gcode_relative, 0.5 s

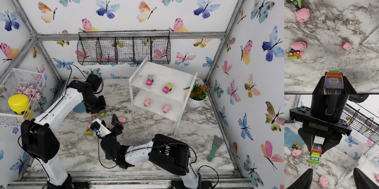R 285 104 199, 98 20 -2, 18 -83 52, 68. L 357 158 175, 16 -17 -97, 31 -93 21, 25. Camera -122 -61 893, 63 -1 -77, -1 -100 0

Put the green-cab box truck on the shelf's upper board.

T1 G91 G1 X0.2 Y2.9 Z-3.3 A-0.4 B-0.1 C0.6 S69.1
T2 G91 G1 X0.5 Y0.8 Z0.7 A-0.1 B-0.1 C0.1 S21.6
